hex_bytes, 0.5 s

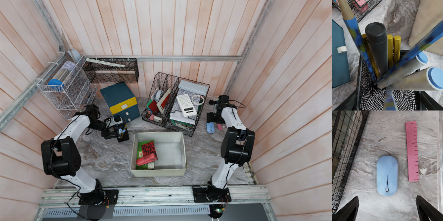R 327 781 546, 4 94 35, 100 -1 -10, 84. L -315 764 459, 55 81 20, 33 1 -94, 76. Camera 886, 0 77 63, 100 0 0

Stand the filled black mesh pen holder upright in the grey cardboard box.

8008008008008008001FFDD17646D378E81F90BA53
